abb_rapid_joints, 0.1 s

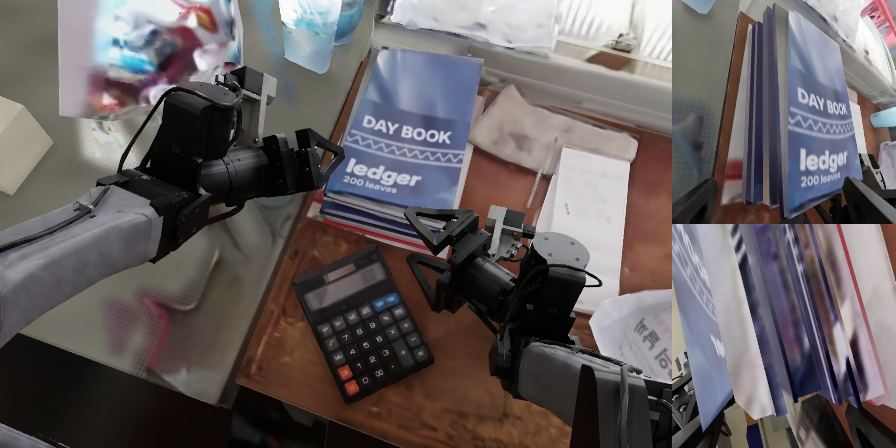R joints 9 118 49 41 -52 73, 416 -22 49, 42 86 -28, -22 -21 -95, 92. L joints -4 96 53 7 24 -35, 446 137 107, 70 -45 -55, 2 -76 65, 92. Camera 112 -23 697, 40 15 -90, 34 -94 0
T_ROB_R: MoveAbsJ [9.5,117.9,49.0,41.3,-51.7,73.1], vmax, fine, tool0;
T_ROB_R: g_MoveTo 92.0;
T_ROB_L: MoveAbsJ [-3.6,96.1,53.2,6.8,24.0,-34.5], vmax, fine, tool0;
T_ROB_L: g_MoveTo 92.0;

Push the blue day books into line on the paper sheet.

T_ROB_R: MoveAbsJ [9.4,118.5,48.8,35.4,-51.4,72.3], vmax, fine, tool0;
T_ROB_R: g_MoveTo 91.7;
T_ROB_L: MoveAbsJ [-3.5,96.0,53.1,6.0,23.6,-34.6], vmax, fine, tool0;
T_ROB_L: g_MoveTo 91.9;
